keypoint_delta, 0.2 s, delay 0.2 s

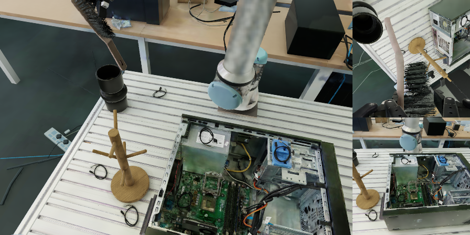R -226 340 655, -11 66 -74, 77 -42 -48, 57. Camera 742, 0 77 64, 100 0 0

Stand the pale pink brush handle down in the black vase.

R465518555518446451462482497
